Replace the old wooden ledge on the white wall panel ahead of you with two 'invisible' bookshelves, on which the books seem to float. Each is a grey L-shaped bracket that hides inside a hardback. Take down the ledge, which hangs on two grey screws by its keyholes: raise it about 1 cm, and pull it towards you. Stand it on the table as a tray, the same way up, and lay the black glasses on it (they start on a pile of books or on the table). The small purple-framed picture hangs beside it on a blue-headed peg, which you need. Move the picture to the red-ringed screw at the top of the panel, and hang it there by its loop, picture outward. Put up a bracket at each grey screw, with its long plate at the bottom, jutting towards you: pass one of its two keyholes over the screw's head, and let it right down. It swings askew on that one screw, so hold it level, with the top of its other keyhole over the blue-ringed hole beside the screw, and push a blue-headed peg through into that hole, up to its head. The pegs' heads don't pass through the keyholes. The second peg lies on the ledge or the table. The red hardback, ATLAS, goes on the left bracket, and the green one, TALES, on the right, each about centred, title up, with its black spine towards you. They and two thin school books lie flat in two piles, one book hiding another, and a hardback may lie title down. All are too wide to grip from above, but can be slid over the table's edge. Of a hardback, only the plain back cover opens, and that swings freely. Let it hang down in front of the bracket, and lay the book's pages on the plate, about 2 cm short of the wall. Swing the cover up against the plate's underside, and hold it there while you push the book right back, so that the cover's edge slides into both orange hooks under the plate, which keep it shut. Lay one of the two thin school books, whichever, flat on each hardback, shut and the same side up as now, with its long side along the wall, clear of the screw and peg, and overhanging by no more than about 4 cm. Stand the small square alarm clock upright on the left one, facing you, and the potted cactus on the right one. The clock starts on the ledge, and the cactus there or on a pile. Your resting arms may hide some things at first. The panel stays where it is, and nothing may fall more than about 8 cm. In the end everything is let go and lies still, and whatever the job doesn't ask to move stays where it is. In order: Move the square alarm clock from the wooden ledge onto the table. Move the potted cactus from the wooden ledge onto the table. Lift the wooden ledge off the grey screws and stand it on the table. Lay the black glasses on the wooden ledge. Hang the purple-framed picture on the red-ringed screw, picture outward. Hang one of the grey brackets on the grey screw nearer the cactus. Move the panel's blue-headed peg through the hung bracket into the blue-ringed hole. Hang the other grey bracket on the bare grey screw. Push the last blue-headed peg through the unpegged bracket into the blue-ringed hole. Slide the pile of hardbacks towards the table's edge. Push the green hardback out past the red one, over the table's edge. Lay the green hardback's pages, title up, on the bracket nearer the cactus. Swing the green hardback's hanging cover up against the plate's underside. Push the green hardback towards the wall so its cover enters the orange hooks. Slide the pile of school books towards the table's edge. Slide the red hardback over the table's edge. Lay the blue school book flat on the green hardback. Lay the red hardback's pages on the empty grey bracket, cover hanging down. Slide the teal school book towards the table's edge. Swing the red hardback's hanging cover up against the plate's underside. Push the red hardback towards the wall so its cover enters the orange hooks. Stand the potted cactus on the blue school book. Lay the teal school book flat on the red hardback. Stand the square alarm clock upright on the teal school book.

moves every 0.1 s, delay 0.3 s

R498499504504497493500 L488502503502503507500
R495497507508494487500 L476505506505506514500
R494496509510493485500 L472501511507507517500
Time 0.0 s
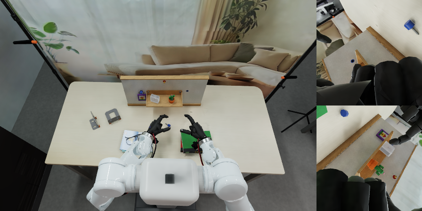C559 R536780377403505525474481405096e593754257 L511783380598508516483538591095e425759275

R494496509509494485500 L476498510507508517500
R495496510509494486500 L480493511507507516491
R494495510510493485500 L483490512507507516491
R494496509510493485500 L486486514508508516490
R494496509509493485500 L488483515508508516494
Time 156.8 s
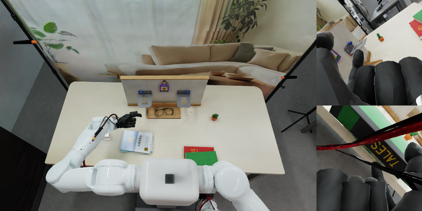C559 R567811309503481598498402481050e606723233 L467757386583457536546589502037e390727290

R503500504502501500500
R501500506
R501501508502501500500e487503493
R500500509503501500500e484503491
R502500505
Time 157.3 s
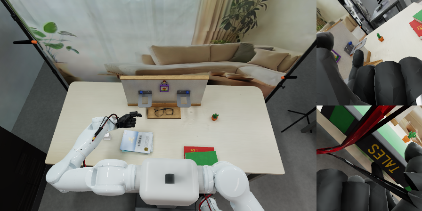C559 R567811312503478598499402478050e601724229 L467757386583457536546589502037e390727290

R501500502500500500481
R500500502500500500481
R500499502500500500494
hold
R500499502
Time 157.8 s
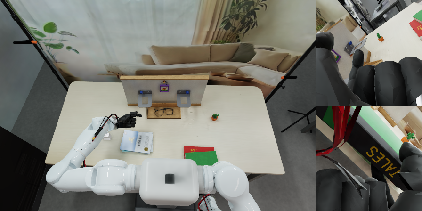C559 R567811314504476597499403476033e598725228 L467757386583457536546589502037e390727290

hold
hold
R501500500500500500477
R500500500500500500477
R500500500500500500485
R500500500500500500486
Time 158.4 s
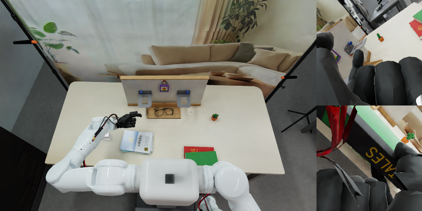C559 R567811314504476597499403476031e598725228 L467757386583457536546589502037e390727290

R500499500501500500487
R500499500501500500487
hold
hold
hold
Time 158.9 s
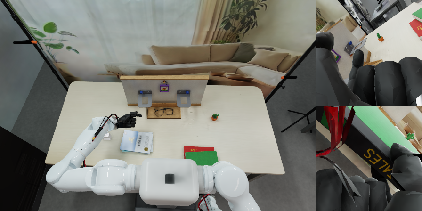C559 R567811315503476597498403476028e599724228 L467757386583457536546589502037e390727290

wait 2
R500491502499499499490
R501481504
R504479516499495497490
R506483527498491494490e518490508
R509483533498489493490e521493512
R509483533498489493490
R509483534498489492490
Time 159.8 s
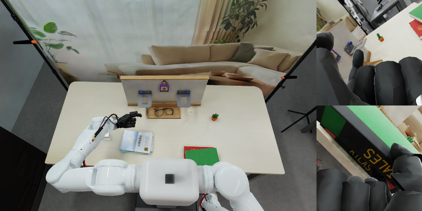C559 R568805321496479598495402478028e604721230 L467757386583457536546589502037e390727290

R508485531498490493490
R509484532498489493490
R510483533498487492490
R509485528499489493490
R510486526498489493490
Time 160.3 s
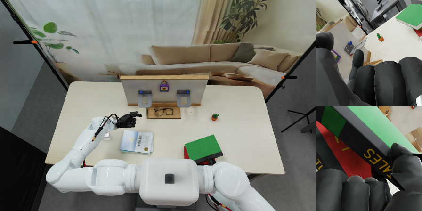C559 R573798336475487596487402483028e615717239 L467757386583457536546589502037e390727290

R512485528496486492490
R508486522499489494490
R509487520498489493490
R512488521495486491490
R515482526497484490490e503494503
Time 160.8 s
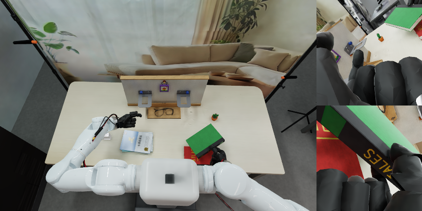C559 R578791350454495589478404483028e626710251 L467757386583457536546589502037e390727290

R516483523496484490490e499501497
R520483521496486490490
R519483520497485489490
R518486515496485488490e503502507
R518487512496486488490e501506506
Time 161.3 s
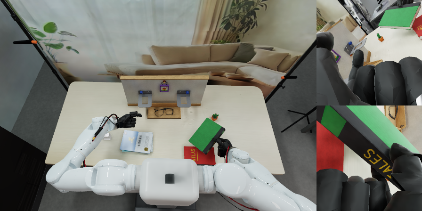C559 R584785360432513572468407486028e629706255 L467757386583457536546589502037e390727290

R518485512497487489490
R518487510497486488490
R517489506497486487490
R516490504497487486490e503500508
R514490503498487486490e501503506
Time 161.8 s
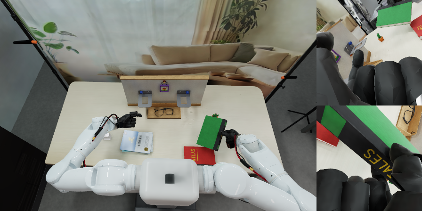C559 R593779365420533549453414482028e631705260 L467757386583457536546589502037e390727290

R512488503500487487490
R511490501501487487490
R511492499501488486490
R508493498501487486490
R506493499502487486490e499505498
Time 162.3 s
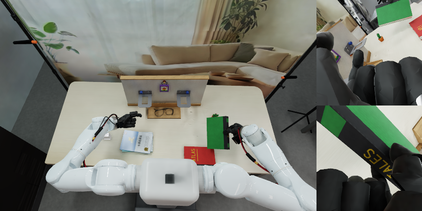C559 R600774365422555528438427470028e632704264 L467757386583457536546589502037e390727290

R504494499504487487490e497509495
R502494499505488488490
R502496498505487488490
R501497499505487488490
R501499499506487488490e495509490
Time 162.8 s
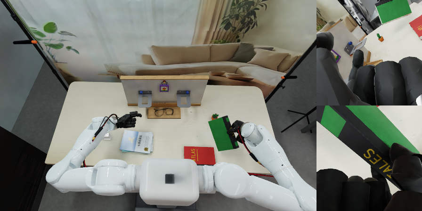C559 R604771364434574514431447451028e632704262 L467757386583457536546589502037e390727290

R500500499507487489490e494513487
R498501501509488491490
R498502502509487490490
R499505499509487491490
R500506499510488491490e489513481
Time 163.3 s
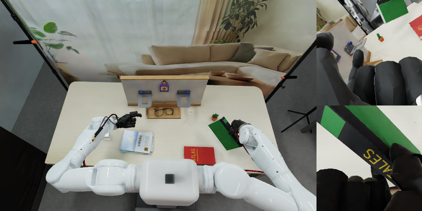C559 R605770365449585511436470429028e629706257 L467757386583457536546589502037e390727290

R501508497511490491490e486517477
R498505499513490493490
R497505497514491493490
R497507495514493492490
R492507494513494492490e483513480
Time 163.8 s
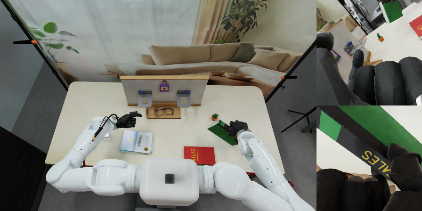C559 R606772366462590519451498413026e625710249 L467757386583457536546589502037e390727290

R488505494514494492490e481516480
R481499498516495493490
R477499498515495492490
R470498500515495492490
R467497501516496493490e491518499
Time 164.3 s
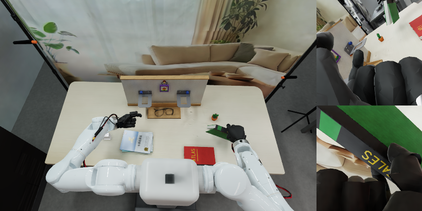C559 R602773364474588541464530412026e618714241 L467757386583457536546589502037e390727290

R463495503515496494490e491522501
R464495504514497495490
R472496504510497496490
R473497504509498496490
R468494506512498495490
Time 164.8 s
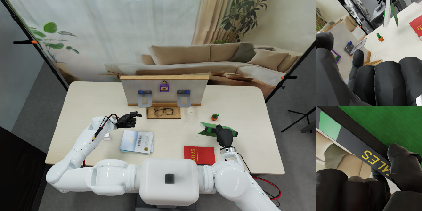C559 R586770365483576563478559422026e615722241 L467757386583457536546589502037e390727290

R467494506511498496490
R468494506510498496490
R466493507511498495490
R464493508512498495490
R479497505507499498490
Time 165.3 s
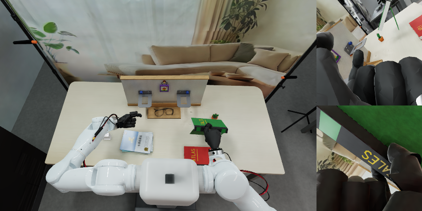C559 R571768368487565575487574434026e610733245 L467757386583457536546589502037e390727290

R480497505506500498490e479519500
R471493506510500496490e471524501
R467493507510499497490
R478495505506499498490
R483496504505500498490
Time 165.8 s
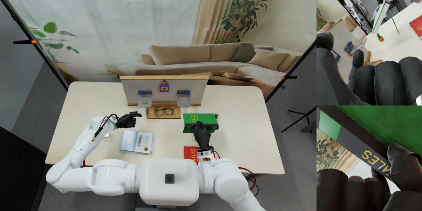C559 R556765371490552585494585447026e601744248 L467757386583457536546589502037e390727290

R483496504506500497490e478513501
R483496504506499498490e477512500
R488497503504500498490
R491497503503500498490
R491497502503500499490
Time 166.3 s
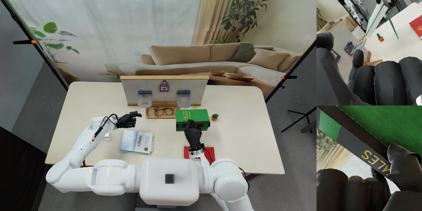C559 R546763374491543590499590457026e591752250 L467757386583457536546589502037e390727290

R492497502503500499490e487505499
R492497501503500499490e486504498
R494498501
R494498501503500499490
R496498501
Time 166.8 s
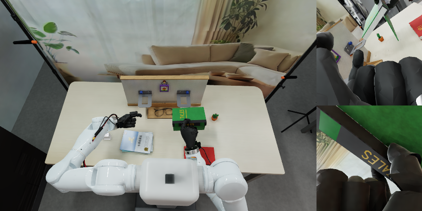C559 R541762375492539592502592461026e585754251 L467757386583457536546589502037e390727290

R498499500
R499498500e494500497
R499498500e494500497
hold
hold
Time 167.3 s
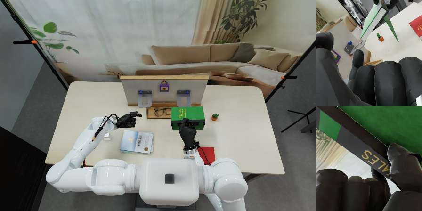C559 R539761375492537592503593463026e583756251 L467757386583457536546589502037e390727290

hold
hold
hold
hold
hold
R499503512500499503490
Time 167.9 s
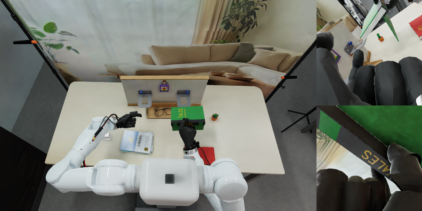C559 R540761375493537593503593463026e581756252 L467757386583457536546589502037e390727290

R499507524501499506490
R499508530502500507490
R498508531502500507490
R497508530501499505490
R498507528501499504490e486510524
R498507526e486508521
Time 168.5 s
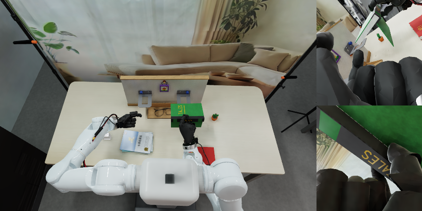C559 R540765386488535593494593464026e578760260 L467757386583457536546589502037e390727290

R501507525
R501506524
R501506522
R500505517
R500504513
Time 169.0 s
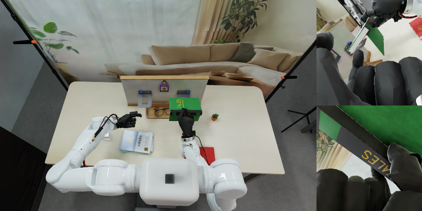C559 R539769398486534593491593465026e573764271 L467757386583457536546589502037e390727290

R500505510
R500506508
R500509504
R501509501
R501507501
